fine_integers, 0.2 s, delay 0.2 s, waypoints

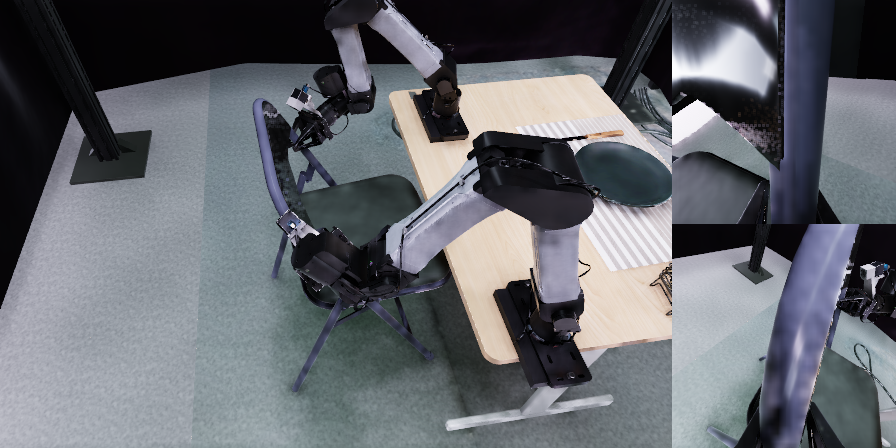R -395 -101 74, -32 84 -44, 78 50 37, 29. L -397 287 -22, -77 -59 -24, -55 80 -23, 28. Camera -414 -631 761, 9 63 -77, 99 -14 0
-39537,-10124,7402,-8217,-20211,-9928,2906,-39674,28749,-2221,3899,-18213,6309,2816

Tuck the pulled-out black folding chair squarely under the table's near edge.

-39694,-10312,6831,-7686,-20611,-9376,0,-38421,30041,-1211,3992,-18145,6405,7000
